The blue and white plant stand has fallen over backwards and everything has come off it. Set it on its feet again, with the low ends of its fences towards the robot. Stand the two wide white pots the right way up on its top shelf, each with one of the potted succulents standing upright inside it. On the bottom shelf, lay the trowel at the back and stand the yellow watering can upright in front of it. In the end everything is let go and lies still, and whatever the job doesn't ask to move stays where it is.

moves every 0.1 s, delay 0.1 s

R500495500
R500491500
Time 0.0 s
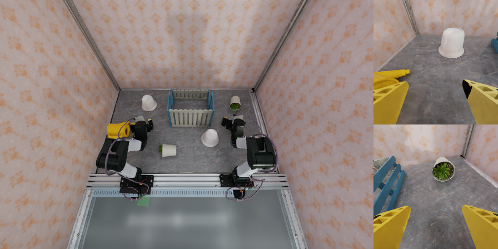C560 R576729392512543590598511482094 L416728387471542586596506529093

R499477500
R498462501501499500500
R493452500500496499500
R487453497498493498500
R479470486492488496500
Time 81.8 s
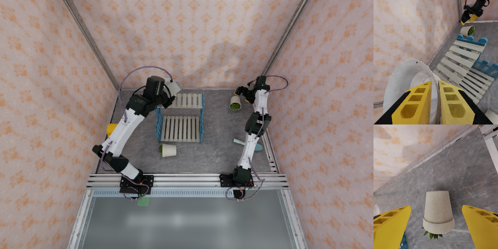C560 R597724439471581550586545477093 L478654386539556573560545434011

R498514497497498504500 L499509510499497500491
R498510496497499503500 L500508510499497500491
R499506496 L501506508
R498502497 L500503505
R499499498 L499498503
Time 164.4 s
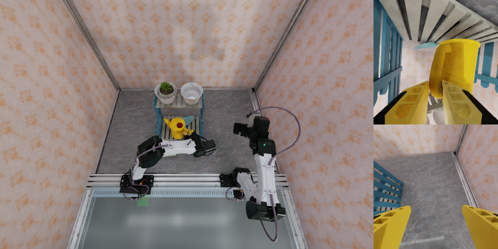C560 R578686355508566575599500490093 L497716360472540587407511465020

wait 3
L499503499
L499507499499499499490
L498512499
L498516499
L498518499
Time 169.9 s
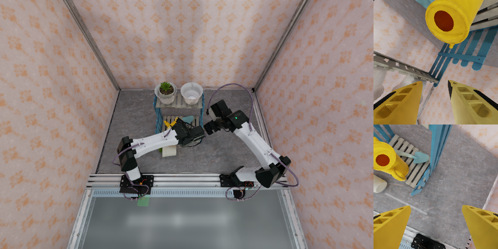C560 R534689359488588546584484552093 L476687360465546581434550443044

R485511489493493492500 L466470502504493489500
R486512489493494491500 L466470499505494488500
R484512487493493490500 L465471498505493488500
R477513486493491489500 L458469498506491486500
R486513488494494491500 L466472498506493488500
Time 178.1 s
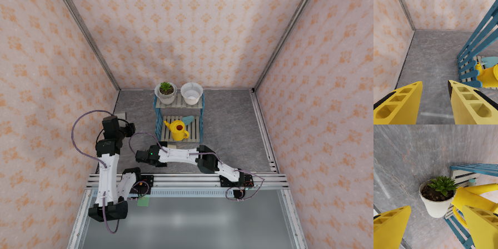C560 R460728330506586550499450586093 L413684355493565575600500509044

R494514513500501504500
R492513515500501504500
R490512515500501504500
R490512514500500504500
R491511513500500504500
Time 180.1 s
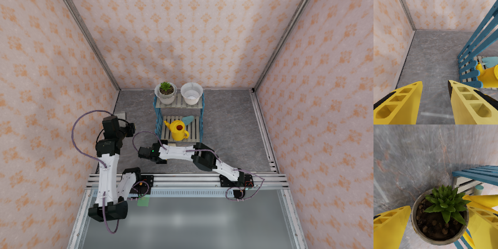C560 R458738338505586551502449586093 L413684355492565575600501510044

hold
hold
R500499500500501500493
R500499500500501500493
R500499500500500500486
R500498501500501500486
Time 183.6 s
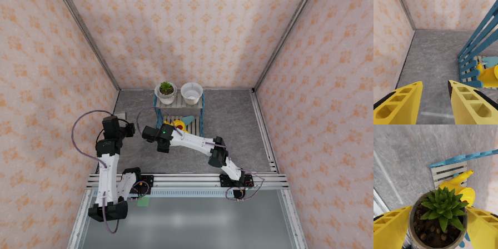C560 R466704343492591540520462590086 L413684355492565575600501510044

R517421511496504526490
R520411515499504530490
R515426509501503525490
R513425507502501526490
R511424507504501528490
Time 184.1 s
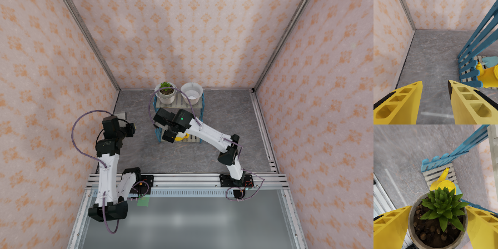C560 R474684350476589539535470589086 L413684355492565575600501510044

R513418510504501531490
R510428509505501527490
R510421510508501530490
R509418510510500532490
R511412512511500536490
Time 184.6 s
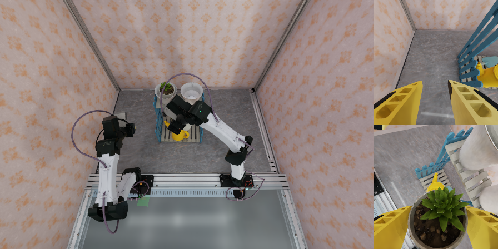C560 R482669354463583542545476586086 L413684355492565575600501510044

R506423510511500531490
R508420511513500532490
R507422513513500532490
R510418518514501535490
R507428514513501531490
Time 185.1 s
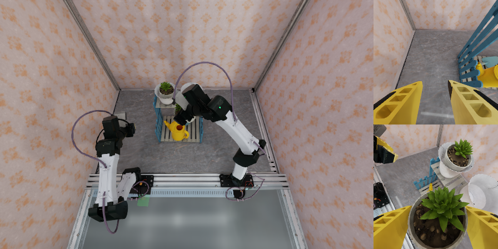C560 R489652360448569550555483582086 L413684355492565575600501510044

R508428518515502531490
R507427523516503533490
R506431533515504534490
R508432539515505534490
R505434536516504533490
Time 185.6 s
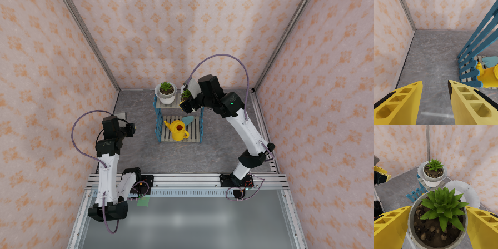C560 R497643373443555561567490573086 L413684355492565575600501510044

R501440532516502530490
R499444528515500528490
R498444524515499526490
R496445520515498524490
R494449516515497521490
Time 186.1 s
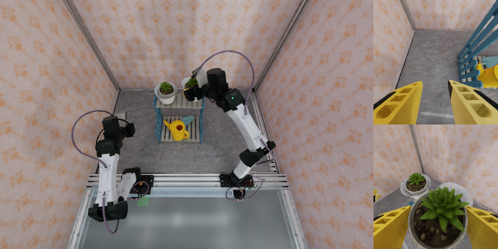C560 R502641388441544568576501565086 L413684355492565575600501510044

R492455514514497519490
R492460512513496517490
R492461511512496515490
R492461510512496514490
R492461510512496514490
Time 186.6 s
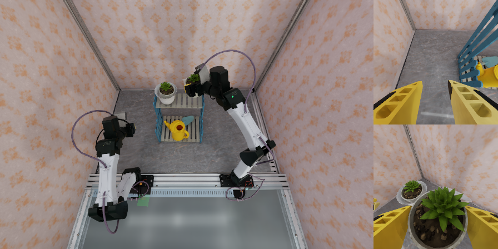C560 R503640393440538570577506563086 L413684355492565575600501510044

R492462510512496514490
R492463510512496514490
R491464507512496512490
R491464505512496511490
R490464503512496511490
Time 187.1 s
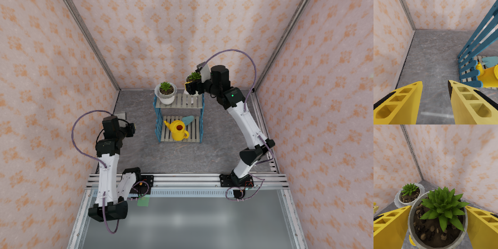C560 R504640395439536571578508562086 L413684355492565575600501510044

R491463503512496511490
R491464502512496511490
R491463502512496510490
R492465502512496510490
R494469502510497508490
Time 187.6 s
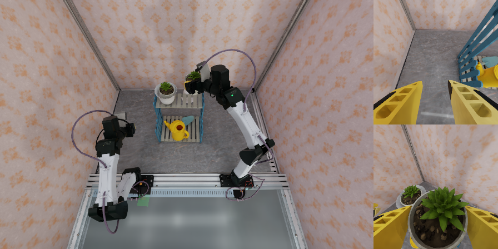C560 R502638396437532571577510563086 L413684355492565575600501510044

R496473502509498507490
R498478502508499505490
R500482502506500503490
R501487501504500502490
R501492500
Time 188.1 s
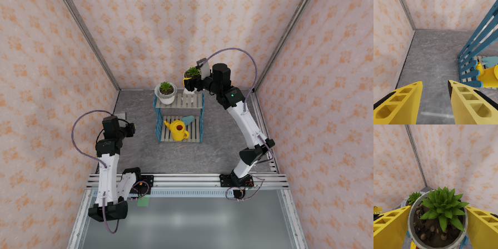C560 R501632396434524571574510566086 L413684355492565575600501510044

R501497500
hold
hold
R500503500
R500504500
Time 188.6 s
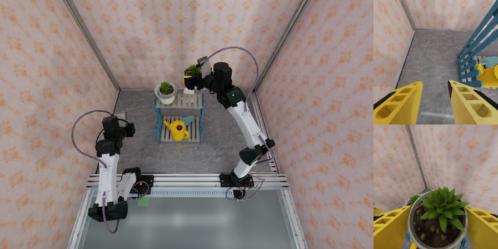C560 R501630396433521572574509566086 L413684355492565575600501510044

R500504500
R500504500
R500504500
R500504500
R500503500
R508505501499503499490
R516506501499506499490
R531509501498510499490
R543509499498514499490
R551499494501517500490
R555490489504518502490
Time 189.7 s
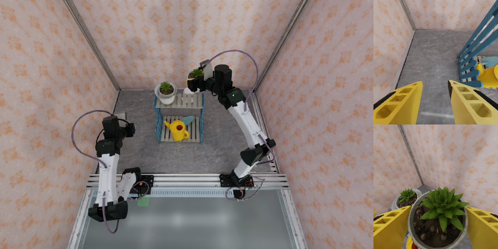C560 R507639399439529574579511560086 L413684355492565575600501510044

R555488486505518502490
R554491488505519502490
R539490492505515502490
R537496493505515502490
R540501493504516501490
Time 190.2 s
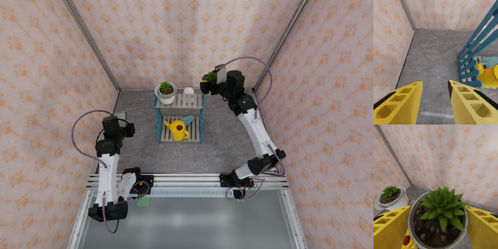C560 R524640397454530584589510545086 L413684355492565575600501510044

R548506491504519501490
R539497492505515501490
R537496491506515502490
R537500491506516502490
R543510490505518501490
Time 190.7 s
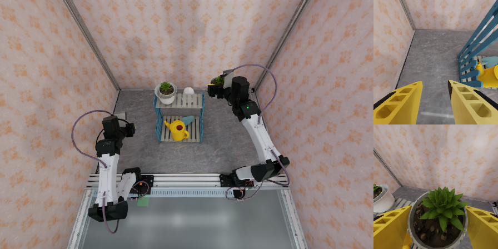C560 R537647396468532589595509531086 L413684355492565575600501510044

R535504492504515501490
R534503493505515501490
R535505493506516501490
R541514491505518500490
R533507492505515500490
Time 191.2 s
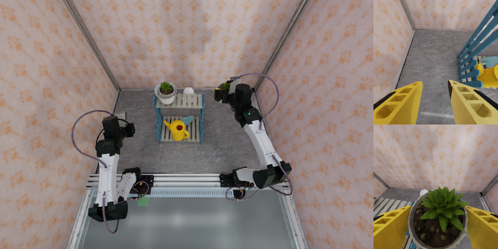C560 R549656394483534593599507515086 L413684355492565575600501510044

R533506493506516500490
R533506493507516501490
R540513491506519500490
R533506492506516500490
R532507493507516500490
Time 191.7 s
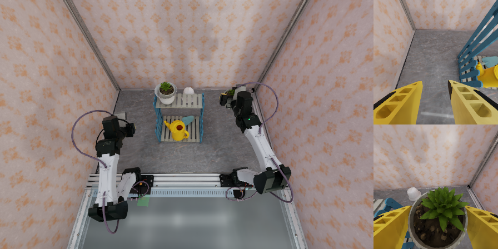C560 R560667393499536593600505499086 L413684355492565575600501510044

R533509493508516501490
R539515492507519500490
R531508493506516500490
R529507493507516500490
R531509493508517500490
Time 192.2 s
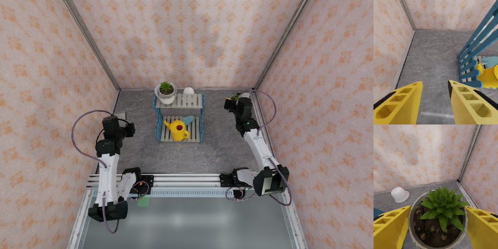C560 R569676392514537592599504484086 L413684355492565575600501510044

R537519492508519500490
R530512492507516500490
R529510492508517500490
R529510493509518500490
R534520492508520499490
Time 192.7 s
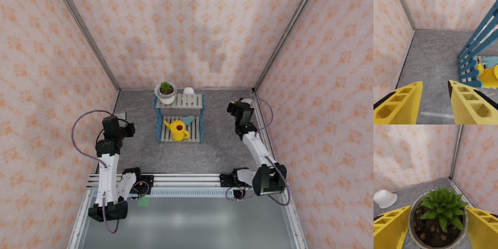C560 R578686391527535590595504470086 L413684355492565575600501510044

R529517492506517499490
R529520492506517499490
R529522491506518499490
R533530488506521499490
R526523489505517499490
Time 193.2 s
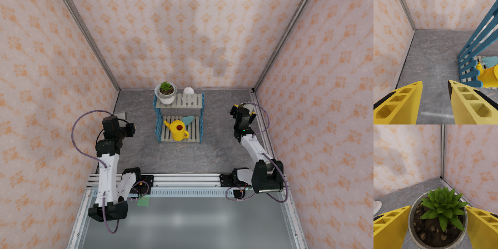C560 R587696389542532585589504455086 L413684355492565575600501510044

R526522486506518499490
R528519483507519499490
R532527479507522498490
R526521481505518498490
R525519478505518498490
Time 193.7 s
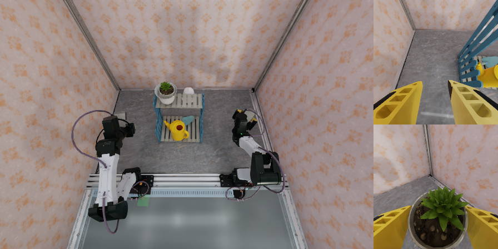C560 R594708386556530577580503440086 L413684355492565575600501510044

R524513477507517498490
R525516475507518498490
R523519475505517499490
R519514477504515499490
R516509479505513499490
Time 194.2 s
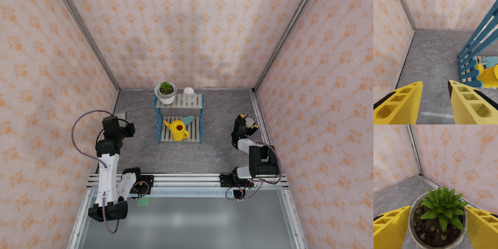C560 R600716380567527569571505430086 L413684355492565575600501510044

R514507480504512498490
R514509480502511498490
R513509480501510498490
R512509480501510498490
R511509480501510498490
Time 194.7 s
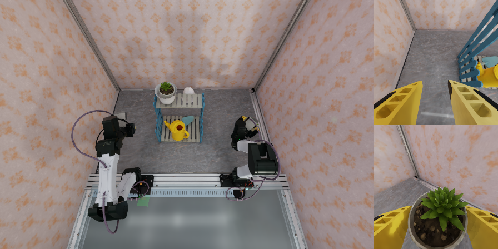C560 R603717378571524566566507425086 L413684355492565575600501510044

R511510480500510499490
R510508482500508499490
R509506484500507499490
R508506485499507499490
R507506485499506499490
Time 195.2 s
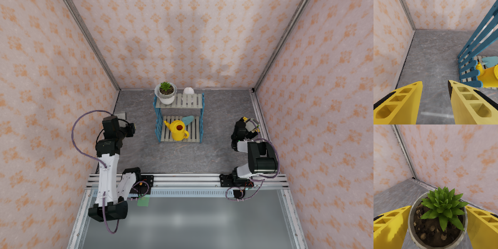C560 R604718376574523564564508423086 L413684355492565575600501510044

R506507485498506499490
R506507486498506498490
R505505488498505499490
R504503492499504499490
R502501496
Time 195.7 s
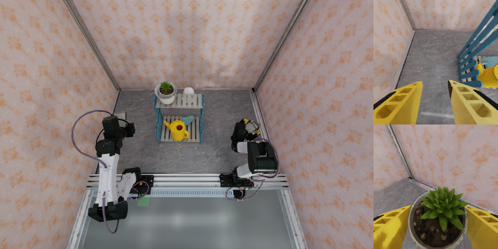C560 R606720373576523560561507421086 L413684355492565575600501510044

R501501498
hold
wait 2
R498504501
R498507502500498501490
R498511502
